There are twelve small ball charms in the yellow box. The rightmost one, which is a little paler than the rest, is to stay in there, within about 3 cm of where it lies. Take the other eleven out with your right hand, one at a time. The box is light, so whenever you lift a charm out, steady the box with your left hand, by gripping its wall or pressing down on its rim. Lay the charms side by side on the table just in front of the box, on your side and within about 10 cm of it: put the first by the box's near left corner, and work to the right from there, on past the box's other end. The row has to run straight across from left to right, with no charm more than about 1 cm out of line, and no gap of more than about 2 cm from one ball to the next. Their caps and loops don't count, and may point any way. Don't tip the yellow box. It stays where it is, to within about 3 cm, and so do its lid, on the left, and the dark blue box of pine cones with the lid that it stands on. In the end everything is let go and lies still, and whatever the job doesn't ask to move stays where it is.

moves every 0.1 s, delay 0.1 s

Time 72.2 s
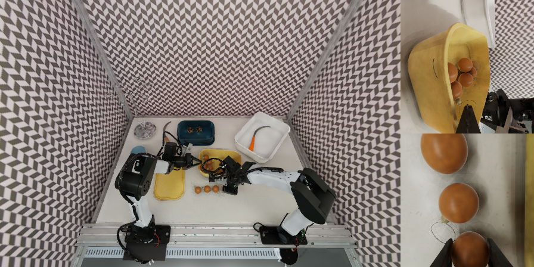C551 R533719329475597505517499599035 L502702361594532515534407484000

L498510497496499503500
L498510497496499503500
L498510497496499503500
R500500499500500500523 L498510497496499503500
R500499499500500500523 L497510497496499503500
R504487499500500500515 L497510497496499503500
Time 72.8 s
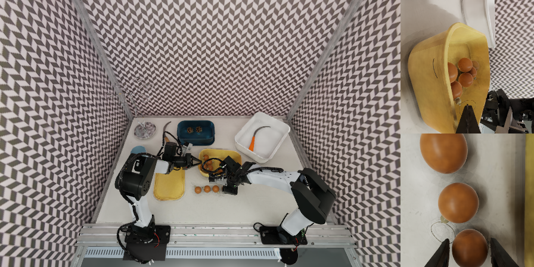C551 R533719329475597505517499599049 L502702361594532515534407484000

R507475499 L498510497496499503500
R511460499499507500500 L498510497496499503500
R511447502499514502500 L498510497496499503500
R511441507499520502500 L497510497496499503500
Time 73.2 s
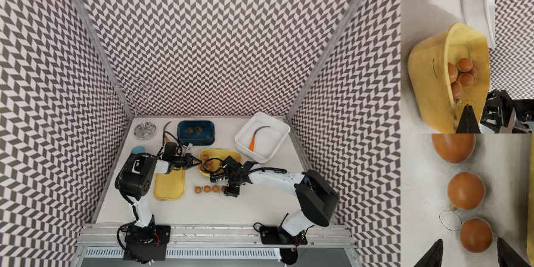C551 R535715327477597503518501598057 L502702361594532515534407484000

R514444509496524501500 L497510497496499503500
R515451515495527499500 L498510497496499503500
R516455519494528499500 L498510497496499503500
R513463527494528499500 L498510497496499503500
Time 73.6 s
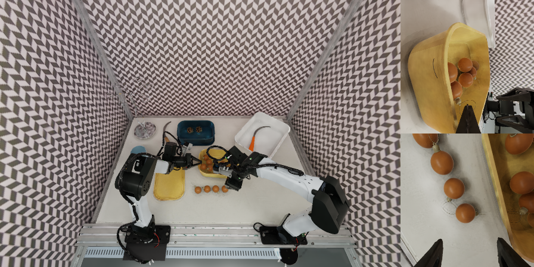C551 R537699331475597507538503592057 L502702361594532515534407484000

R510472534493528498500 L498510497496499503500
R506485539492527498500 L497510497496499503500
R504492541493527498500 L497510497496499503500
R502496542494527499500 L498510497496499503500
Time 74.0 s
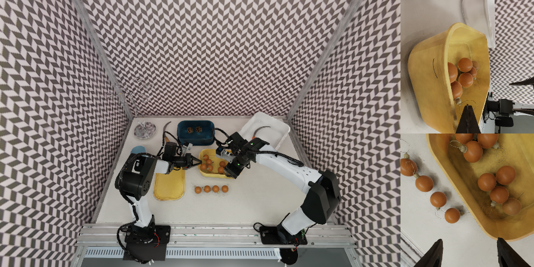C551 R538691340478597508558507581057 L502702361594532515534407484000

R500498544495527499500 L498510497496499503500
R501497531497520500500 L497510497496499503500
R501502527497519500500 L498510497496499503500
R501504523497517500500 L497510497496499503500
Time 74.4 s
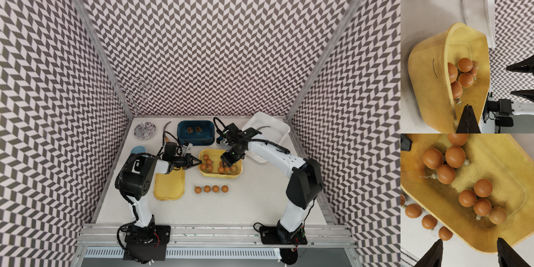C551 R537693353481598506577511563057 L502702361594532515534407484000

R499505527498517500500 L497510497496499503500
R501503522499514500500 L498510497496499503500
R502503516500512500500 L498510497496499503500
R501502513501511501500 L497510497496499503500
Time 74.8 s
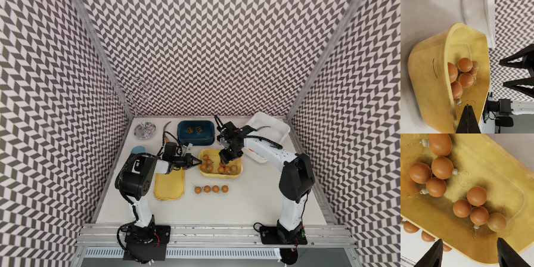C551 R536697358483598505585512552057 L502702361594532515534407484000

R499504514501510501500 L497510497496499503500
R499505514501510501500 L498510497496499503500
R499506513501509501500 L498510497496499503500
R500504513502508501500 L497510497496499503500
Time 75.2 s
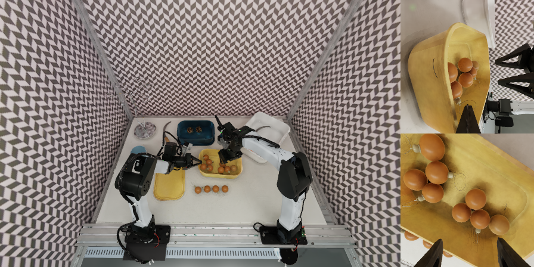C551 R535699359484599504588513545057 L502702361594532515534407484000

R500504513502508501500 L497510497496498503500
R500506512501508500500 L498510497496499503500
R501505510501506500500 L498510497496499503500
R502502509501504500500 L498510497496499503500
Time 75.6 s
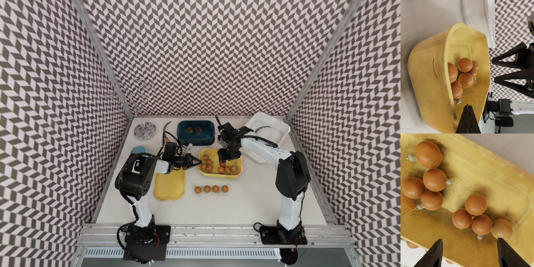C551 R534701361483599505591513540057 L502702361594532515534407484000

R503498508502503500500 L497510497496499503500
R503497508502503500500 L497510497496499503500
R503497508502503500500 L498510497496499503500
R503497508502502501500 L498510497496499503500
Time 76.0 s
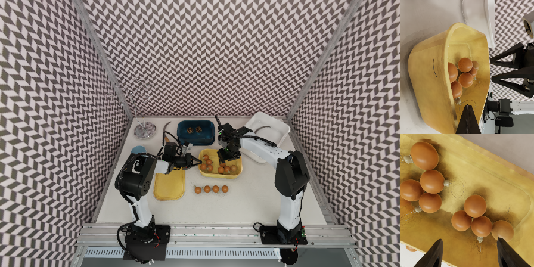C551 R534702361484599504591513538057 L502702361594532515534407484000

R502497507 L498510497496499503500
R501497506 L498510497496499503500
R500498504 L497510497496499503500
R499498502 L497510497496498503500
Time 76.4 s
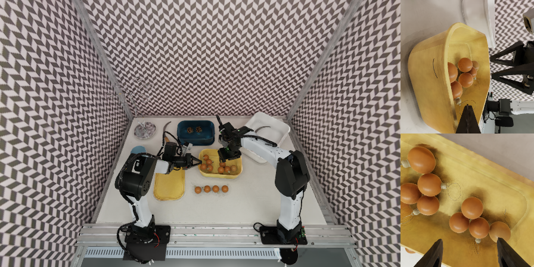C551 R535702362484598506592513537057 L502702361594532515534407484000

R499498501 L498510497496499503500
R499498501 L497510497496499503500
R499498501 L498510497496499503500
L498510497496499503500
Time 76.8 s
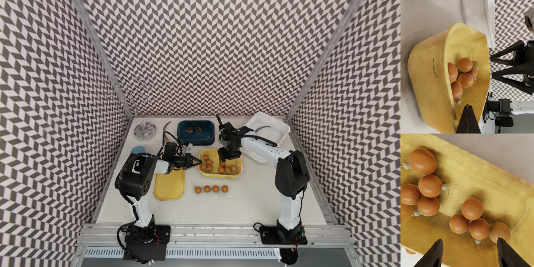C551 R535702363483598506592513537057 L502702361594532515534407484000

L498510497496499503500
L498510497496499503500
L497510497496499503500
R501509501500500499496 L497510497496499503500
R501517504 L498510497496499503500
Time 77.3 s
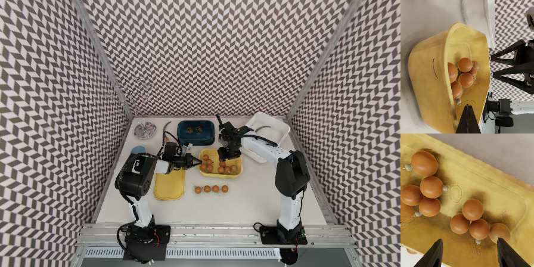C551 R535701363483598507592513537057 L502702361594532515534407484000

R500528505 L497510497496499503500
R500535503 L498510497496499503500
R500534501 L498510497496499503500
R499528501 L497510497496499503500
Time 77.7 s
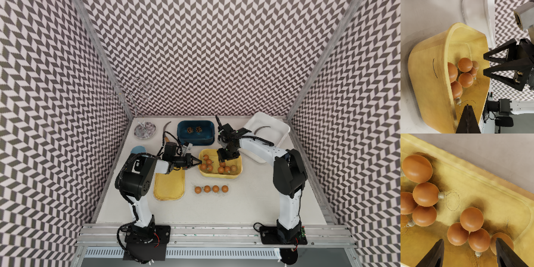C551 R534707364483598507592513537054 L502702361594532515534407484000

R498522501 L497510497496499503500
R499520500 L498510497496499503500
R500520498 L498510497496499503500
R501517497 L497510497496499503500
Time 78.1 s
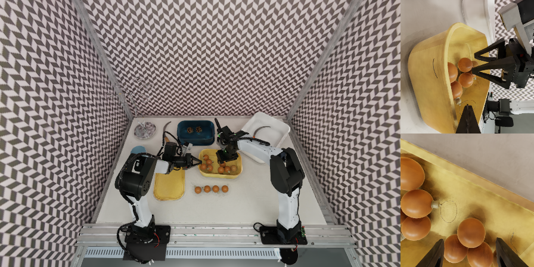C551 R533712366483598508592513537054 L502702361594532515534407484000

R501516496 L497510497496499503500
R501516497 L498510497496499503500
R502517496 L498510497496499503500
R502519496 L498510497496499503500
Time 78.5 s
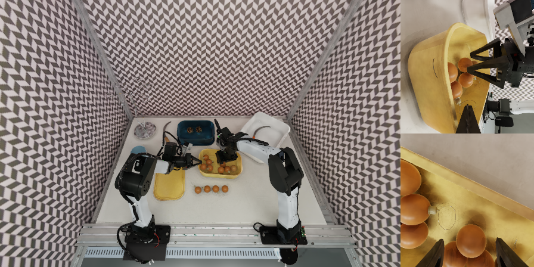C551 R533714367482598509592513537054 L502702361594532515534407484000

R502516495 L498510497496499503500
R502513495 L497510497496498503500
R503510495 L497510497496499503500
R503509494 L497510497496499503500
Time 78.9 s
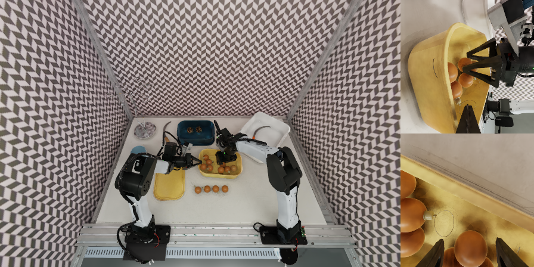C551 R533717367482598509592513537054 L502702361594532515534407484000

R503509493 L498510497496499503500
R503509493 L498510497496499503500
R503508494 L498510497496499503500
R501505497 L497510497496499503500
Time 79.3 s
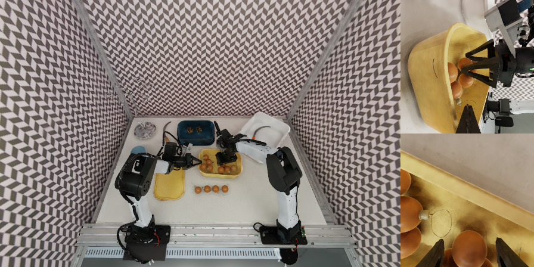C551 R533718366483598508592513537054 L502702361594532515534407484000

R500502498 L497510497496499503500
L498510497496499503500
L498510497496499503500
L497510497496499503500
L497510497496499503500
L498510497496499503500
R499500499500500500495 L498510497496499503500
R499500500500500500495 L497510497496499503500
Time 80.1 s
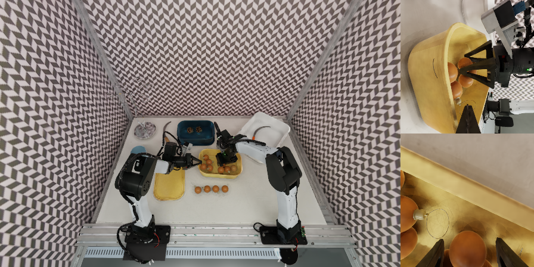C551 R534719365484598507592513536053 L502702361594532515534407484000

R499500500500500500491 L497510497496499503500
R499500500500500500491 L498510497496499503500
R499500500500500500491 L498510497496499503500
R500500500500500500491 L497510497496499503500
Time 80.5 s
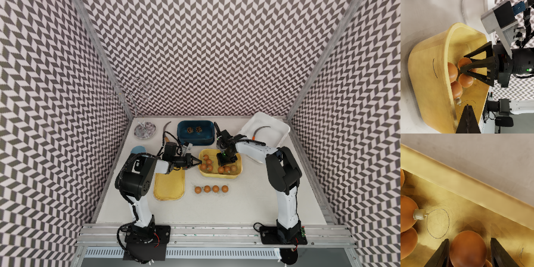C551 R534719365484598507592513536042 L502702361594532515534407484000

R500500500500500500491 L497510497496499503500
R500500500500500500491 L498510497496499503500
R500500501500500500491 L498510497496499503500
R500500500500500500495 L498510497496499503500
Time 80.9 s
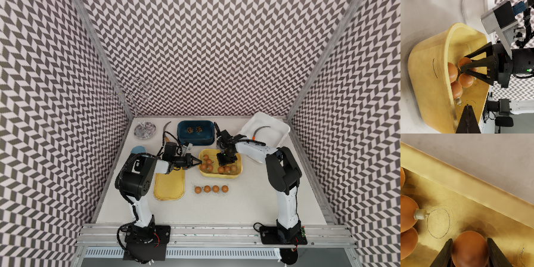C551 R533719365484598507592513536035 L502702361594532515534407484000

R500500501500500500495 L497510497496499503500
R501486500500499500495 L497510497496499503500
R503472499500499500506 L498510497496499503500
R504452498501491500500 L498510497496499503500
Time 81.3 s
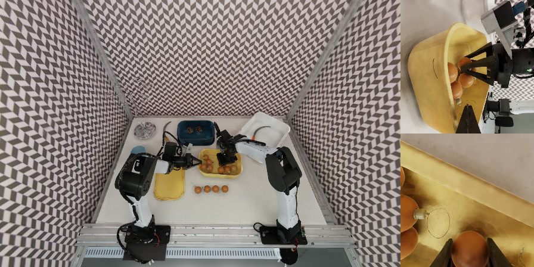C551 R534719365484599506592512536035 L502702361594532515534407484000

R505435499503484500500 L498510497496499503500
R509423492504477500500 L497510497496499503500
R513418484504474499500 L497510497496499503500
R520428466503473498500 L497510497496498503500
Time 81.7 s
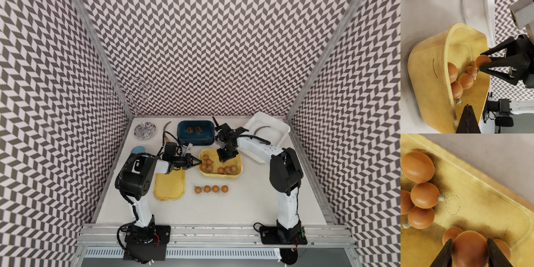C551 R534705365485599506587511548035 L502702361594532515534407484000

R524439453502472497500 L498510497496499503500
R525459445501473497500 L497510497496499503500
R522474443501475497500 L497510497496499503500
R519486448501477497500 L498510497496499503500
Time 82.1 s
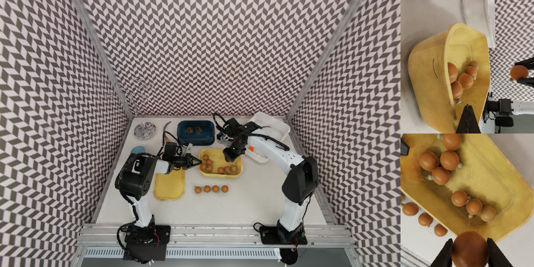C551 R539688354485599506573507568035 L502702361594532515534407484000

R516495453502479498500 L498510497496499503500
R515500456503479499500 L497510497496499503500
R513503460504480500500 L497510497496499503500
R508511468505480501500 L498510497496499503500
